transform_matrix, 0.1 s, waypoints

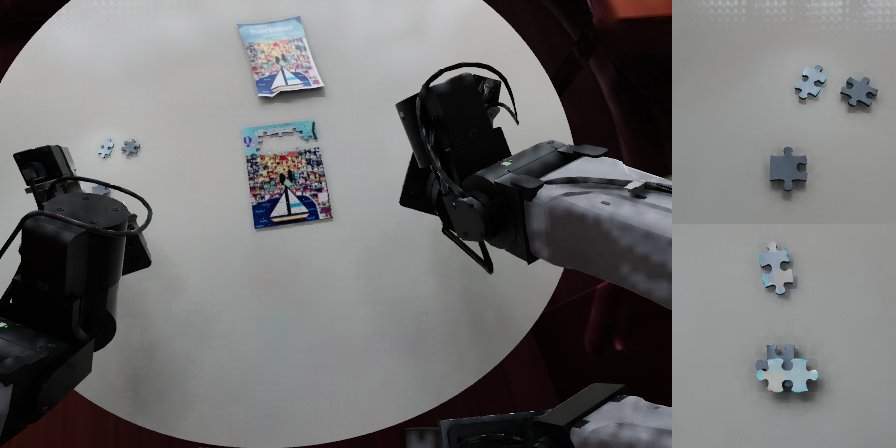R 307 -189 43, 53 -21 -82, -35 -94 1, 21. L 288 219 44, 79 23 -56, 28 -96 -1, 42. Camera 49 -6 545, 38 -8 -92, -9 -99 5
right matrix: 0.770 -0.348 0.535 0.307 -0.280 -0.938 -0.207 -0.189 0.573 0.009 -0.819 0.043; gripper: 0.021
left matrix: 0.544 0.276 0.792 0.288 0.151 -0.961 0.231 0.219 0.825 -0.006 -0.565 0.044; gripper: 0.042

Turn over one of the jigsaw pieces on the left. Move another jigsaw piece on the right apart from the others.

right matrix: 0.731 -0.334 0.595 0.332 -0.282 -0.942 -0.182 -0.186 0.622 -0.035 -0.782 0.048; gripper: 0.042
left matrix: 0.458 0.260 0.850 0.318 0.156 -0.965 0.212 0.217 0.875 0.035 -0.483 0.064
